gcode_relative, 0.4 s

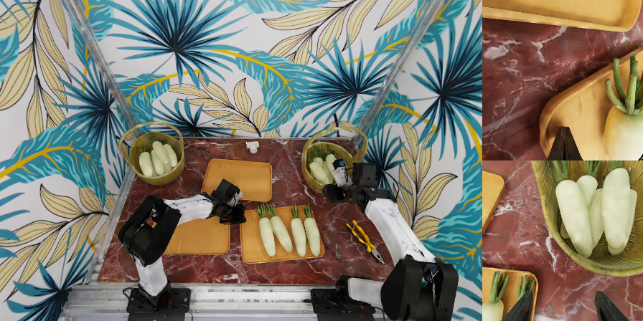R 344 -312 146, 58 11 -80, 19 -98 1, 61. L 278 23 18, 7 -58 -81, -14 -81 57, 0. Camera -100 37 889, 62 0 -79, 0 -100 1

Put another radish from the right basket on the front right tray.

T1 G91 G1 X50.3 Y-65.5 Z2.4 A0.9 B-0.1 C-2.6 S60.9
